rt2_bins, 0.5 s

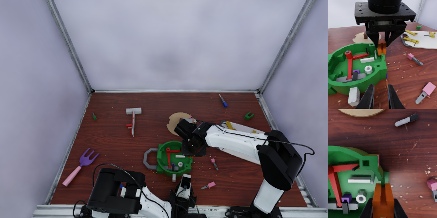R 256 -63 79, 25 1 -97, -4 -100 -2, 24. L 124 -29 80, 94 -25 -24, -26 -97 0, 22. Camera -155 47 862, 66 2 -75, 1 -100 -2

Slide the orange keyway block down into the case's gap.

0 129 128 122 126 128 129 255 128 128 128 128 128 128 197
